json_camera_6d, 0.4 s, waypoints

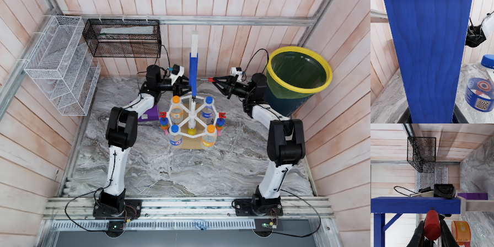R 135 -190 905, -90 -38 21, -1 50 87, 16. L 32 -177 939, 100 1 0, -1 86 -50, 36. Camera 947, 1 -50 -86
{"right": {"position": [0.135, -0.190, 0.905], "rotation": [0.433, -0.780, 0.452, -0.010, 0.497, 0.868], "gripper": 0.016}, "left": {"position": [0.032, -0.177, 0.939], "rotation": [0.004, -0.503, -0.864, -0.013, 0.864, -0.503], "gripper": 0.036}}

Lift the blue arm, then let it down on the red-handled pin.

{"right": {"position": [0.135, -0.190, 0.905], "rotation": [0.433, -0.780, 0.452, -0.010, 0.497, 0.868], "gripper": 0.000}, "left": {"position": [0.032, -0.177, 0.939], "rotation": [0.004, -0.502, -0.865, -0.016, 0.865, -0.502], "gripper": 0.026}}
